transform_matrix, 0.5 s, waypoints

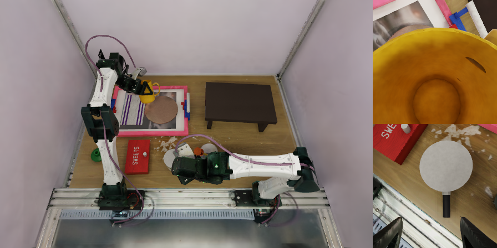R 83 29 180, 37 41 -84, 57 -81 -14, 47. L 468 217 178, 16 -61 -78, -51 -73 46, 78. Camera -173 16 950, 51 0 -86, 0 -100 0
right matrix: 0.737 0.566 0.369 0.083 0.420 -0.812 0.405 0.029 0.529 -0.143 -0.836 0.180; gripper: 0.047
left matrix: 0.846 -0.509 0.158 0.468 -0.324 -0.726 -0.607 0.217 0.423 0.462 -0.779 0.178; gripper: 0.078

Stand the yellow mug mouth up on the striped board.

right matrix: 0.722 0.556 0.411 0.078 0.483 -0.831 0.277 0.018 0.495 -0.002 -0.869 0.093
left matrix: 0.329 -0.863 0.384 0.531 -0.613 -0.505 -0.608 0.312 0.718 -0.035 -0.695 0.127; gripper: 0.037
